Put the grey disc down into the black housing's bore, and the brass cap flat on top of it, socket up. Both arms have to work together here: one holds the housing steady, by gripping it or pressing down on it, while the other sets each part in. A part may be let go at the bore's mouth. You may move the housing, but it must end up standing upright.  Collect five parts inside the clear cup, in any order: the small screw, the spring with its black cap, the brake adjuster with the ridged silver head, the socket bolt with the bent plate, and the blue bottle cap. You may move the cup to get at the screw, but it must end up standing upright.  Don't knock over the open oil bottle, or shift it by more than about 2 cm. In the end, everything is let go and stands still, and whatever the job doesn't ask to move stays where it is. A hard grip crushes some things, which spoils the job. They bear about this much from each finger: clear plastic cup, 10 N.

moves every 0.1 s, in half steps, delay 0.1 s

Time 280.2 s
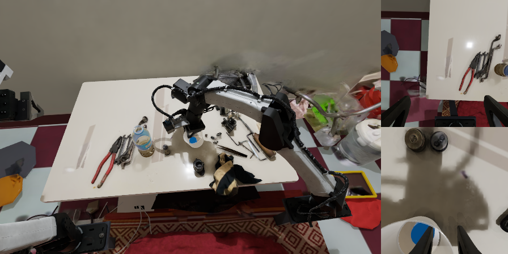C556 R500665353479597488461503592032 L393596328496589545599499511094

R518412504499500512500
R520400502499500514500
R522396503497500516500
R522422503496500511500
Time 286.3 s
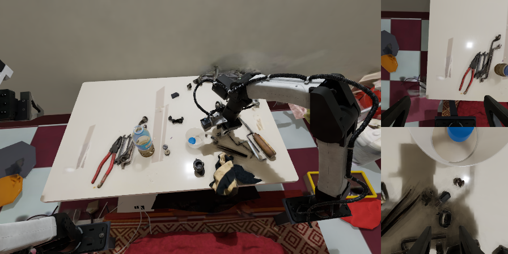C556 R534663356479597490462501592034 L393596328496589545599499511094

R492522498500510500500
R493520496500508500500
R495520497498506500500
R494516499
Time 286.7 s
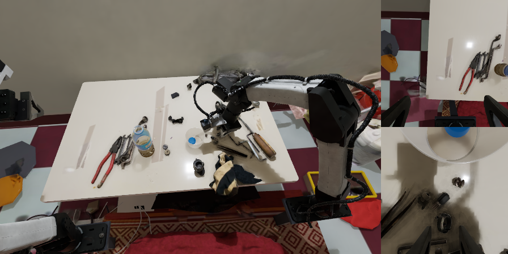C556 R534666356478597492464500593034 L393596328496589545599499511094

R494514499
R495514497
R497514495
R497512495
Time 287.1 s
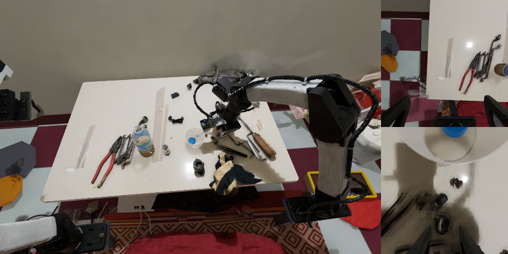C556 R534666356478597493465499593034 L393596328496589545599499511094

R497512495497504497495
R497512493497504497495
R497512495497504497490
R497512495496502499490
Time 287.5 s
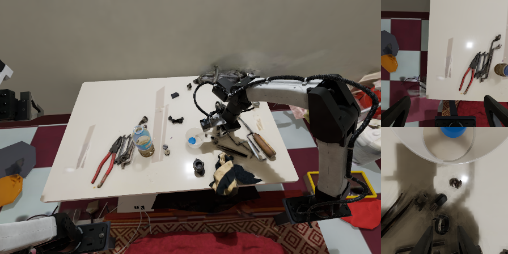C556 R534666356478597493466499594028 L393596328496589545599499511094

R497512495496500499490
R497512495498500500490
R499512496498500500491
R499510496498498500493
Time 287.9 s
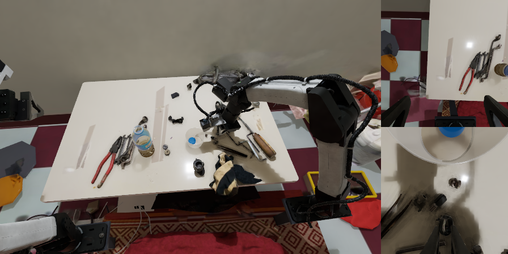C556 R534666356478597493467499594015 L393596328496589545599499511094

R499508494498498500495
R499508494498498498495
R499508494498498498495
R501508496498498498495
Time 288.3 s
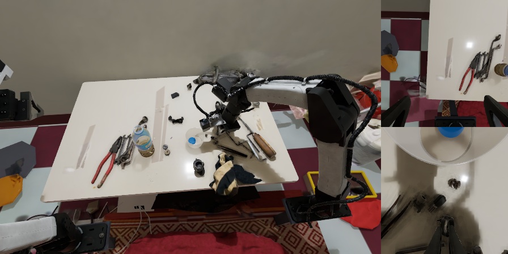C556 R533666356477597493467499594009 L393596328496589545599499511094

R501504496498498498505
R501502496
R501502496
R501502496
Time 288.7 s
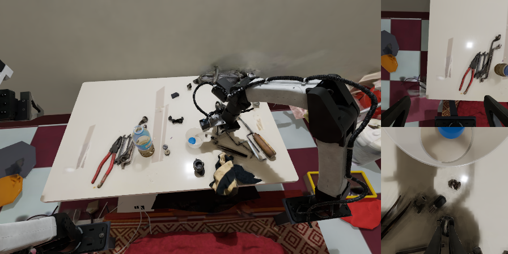C556 R533666356477597493467499594010 L393596328496589545599499511094

R501502496
R501502496
R501502496
R503502497
R503502497
R503502497
R503480497
R503458497
R493432494498508500500
R485408495500518500500
R478390499502528502500
R478380497503532503500
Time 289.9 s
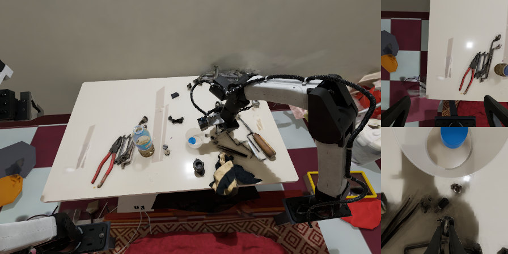C556 R531662355479597491469502595010 L393596328496589545599499511094

R490400500503526503500
R502422500503520503500
R509438504505514503500
R509442508507510504500
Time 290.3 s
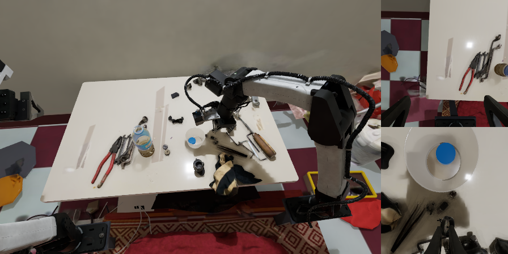C556 R528656354479597491478504597010 L393596328496589545599499511094

R506440511509506506500
R504440511511504506500
R501444513510504508500
R502452511509504506500
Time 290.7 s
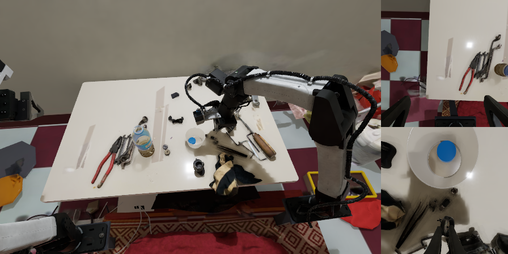C556 R529653353480598492480504598009 L393596328496589545599499511094

R500472508505502505500
R503496505
R504508501
R502510500
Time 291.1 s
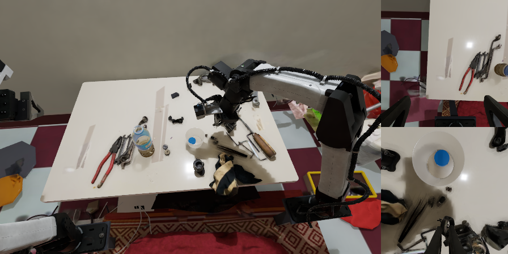C556 R528647354477597496481500598009 L393596328496589545599499511094

R502510500
R502510500
R502510500
R502510500
R502508500
R502508500
R502508498
R500508498
R500508498
R500508498
R500508498
R500508498
R498506498
R498504500
R498504502
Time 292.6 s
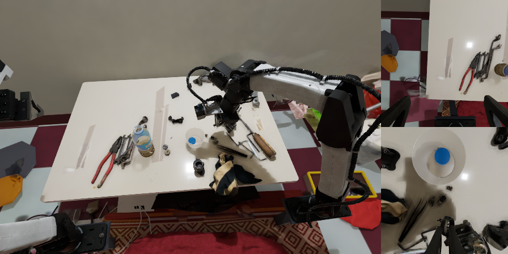C556 R529648354477597495481500598009 L393596328496589545599499511094

R498504502
R469494493502512500500
R441484487502524500500
R440480491504524501500
R428486484504532501500
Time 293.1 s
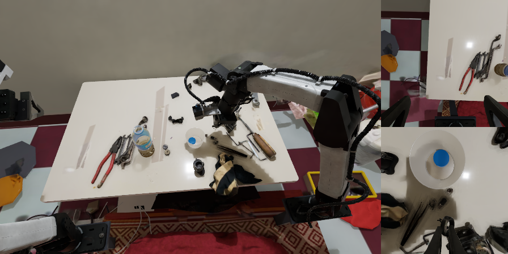C556 R526649353478597495486502599009 L393596328496589545599499511094

R431500479502542498500
R419504487504546501500
R405498494507544506500
R415486504510536510500
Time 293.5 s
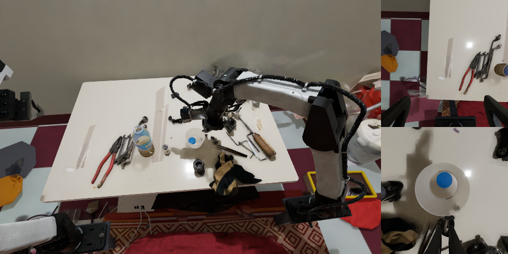C556 R516651349480598497501503600009 L393596328496589545599499511094

R440500512510526510500
R466516513509518508500
R477530513507514506500
R482534508505510503500
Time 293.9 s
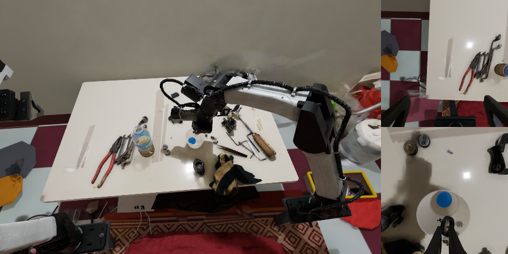C556 R508653349477597501511502599009 L393596328496589545599499511094

R487532505506508501500
R489524504506506501500
R491518502506504501500
R491516502506504501500
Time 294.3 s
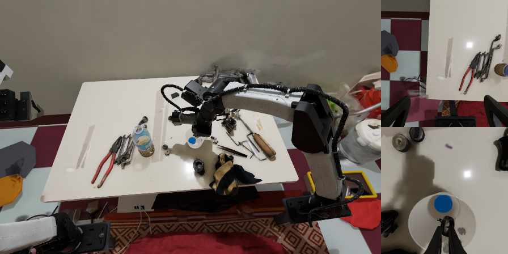C556 R509658348477597500513503599009 L393596328496589545599499511094

R491516502506504501500
R489510504506504501500
R489510504506504501500
R487512505506504501500
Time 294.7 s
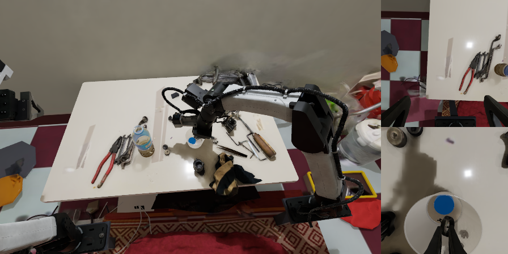C556 R509661348478598500513503599009 L393596328496589545599499511094

R489512504506504501500
R489510504506504501500
R489504502506504501500
R489500504506504501500
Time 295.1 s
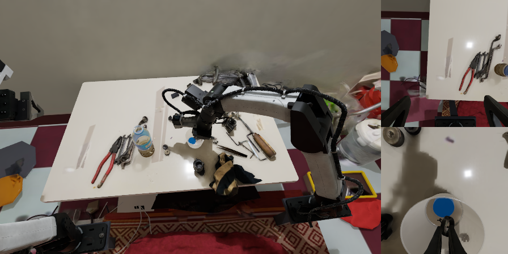C556 R509662348478597500513503599009 L393596328496589545599499511094

R489500504
R489500502504502501514
R489500502504502501511
R492500500504500501506
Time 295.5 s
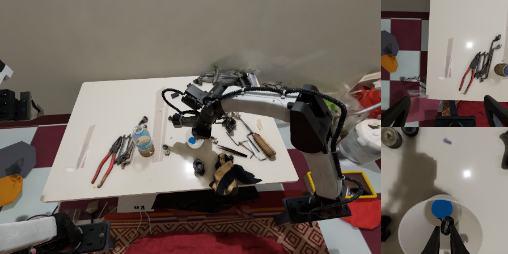C556 R509662349478597501514502599013 L393596328496589545599499511094

R494498501
R496496501
hold
hold
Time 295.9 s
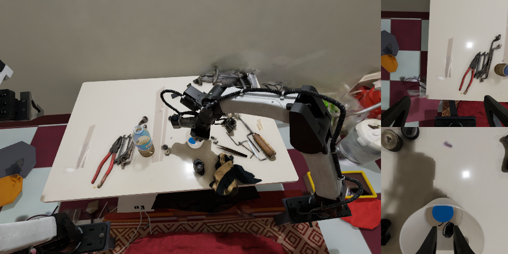C556 R508663348477597503514500599020 L393596328496589545599499511094

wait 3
R507458497498502498500
R516418493497504495500
R515376505501510504500
R521352515506516511500
R552388523508528512500
R577420533509536514500
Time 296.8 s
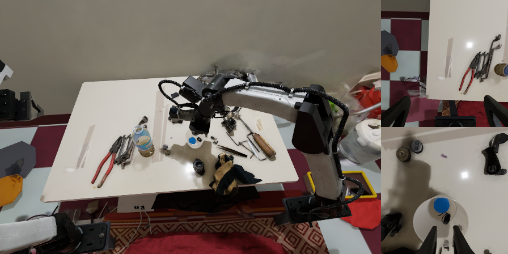C556 R507651349475597505518500598020 L393596328496589545599499511094

R585478531504538509500
R574524528503536505500
R548542523503530505500
R529528518505522505500
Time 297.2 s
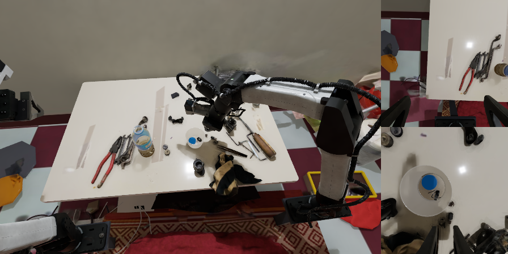C556 R520652351478597508534500594020 L393596328496589545599499511094

R516508520506518509500
R506496522508514512500
R510500521506512509500
R513498517507510508500
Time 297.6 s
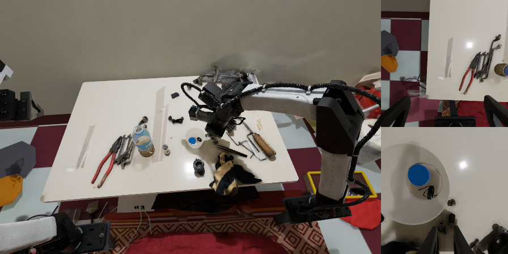C556 R523660351479598508540501592020 L393596328496589545599499511094

R513496517507508506500
R513494515505508505500
R511492515505508505500
R513494515505508505500
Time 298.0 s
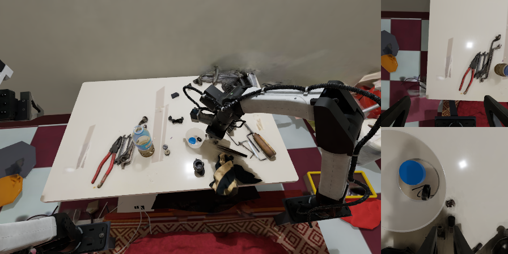C556 R524663351479597509542501591020 L393596328496589545599499511094

R514496513503506503500
R514496513503506503500
R511492515503506503500
R511490515503506503500
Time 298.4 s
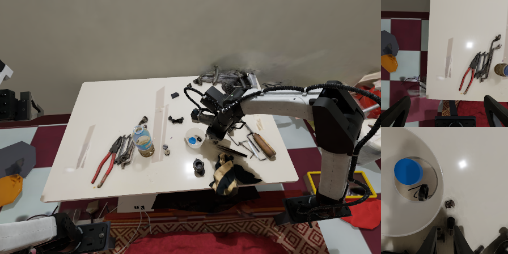C556 R525665351479597509543501590020 L393596328496589545599499511094

R512490513503506503500
R512490513503504503500
R512490511
R510486510
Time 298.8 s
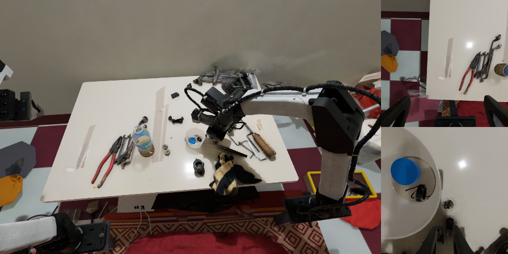C556 R525665351479597509544501590020 L393596328496589545599499511094

R504484509
R499482504
R498484502
R498490500
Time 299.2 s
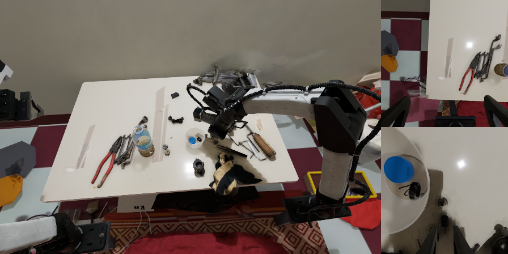C556 R526664353479597511545500589020 L393596328496589545599499511094

hold
hold
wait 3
R498512502498500500504
R496520501
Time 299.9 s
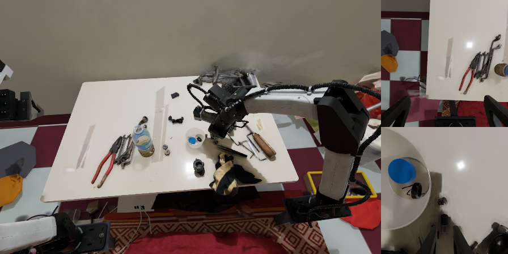C556 R526663353478597511545500589021 L393596328496589545599499511094

R493526503
R493532503
R496538501
R498540500
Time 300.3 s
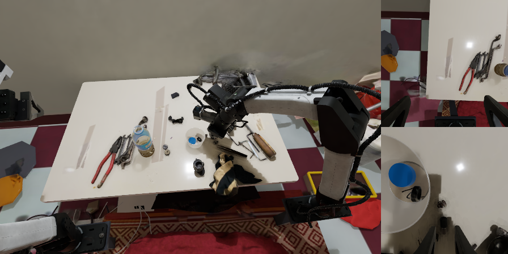C556 R525663354476596513545500589024 L393596328496589545599499511094

R500544498495500495500
R501548496495500495500
R501546496495500495500
R503542495495500495500
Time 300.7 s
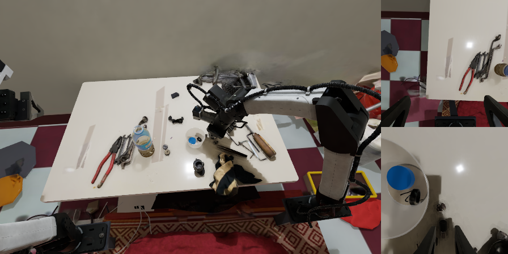C556 R525664354475596513545499589024 L393596328496589545599499511094

R501538496495500495500
R501536496495500495500
R501534496495500495495
R503534497493500492495
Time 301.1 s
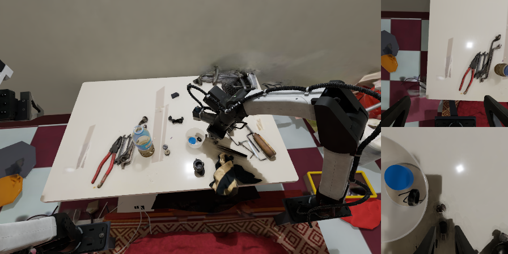C556 R525665354475596513545499589023 L393596328496589545599499511094

R503530497495500495490
R500516498497500497490
R498500500500500500492
R498496502500500500495
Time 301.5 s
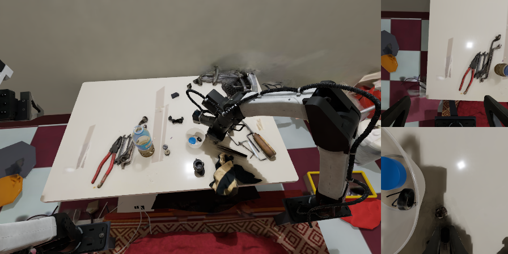C556 R526670353478597511545500589011 L393596328496589545599499511094

R498496502500500500495
R498496502500500500495
R498494502500500500505
R498492502
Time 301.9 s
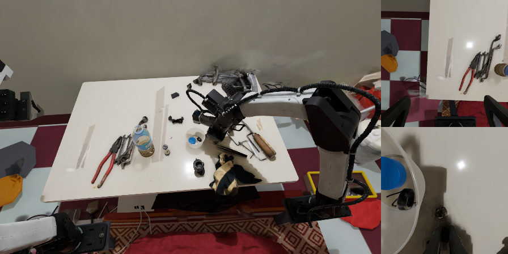C556 R526670353478597511545500589011 L393596328496589545599499511094

R498492502
R500494500
R502496498
R502496498
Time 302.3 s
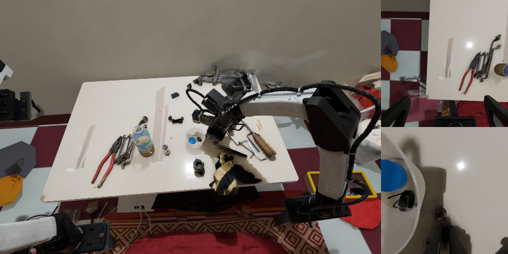C556 R525669354478597511545500589011 L393596328496589545599499511094

R502496498
R500496498
R500496500
hold
hold
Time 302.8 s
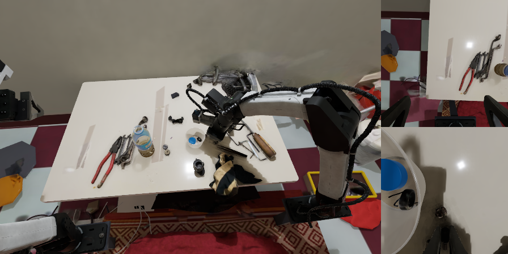C556 R525669354478597511545500589011 L393596328496589545599499511094

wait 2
R508460491498494498500
R516420481495488495500
R502382480497476497500
R486354479500466502500
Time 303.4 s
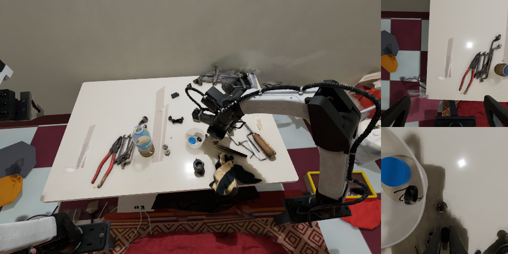C556 R526667353480598509545501589011 L393596328496589545599499511094

R462370478503464507500
R447400468502464509500
R440436454501464506500
R430482452497462505500
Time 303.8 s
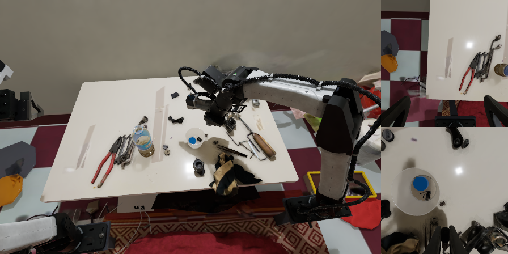C556 R519645355475596512533497595011 L393596328496589545599499511094

R425522459495462505500
R423554467495464503500
R444570474494472501500
R459562481497478505500
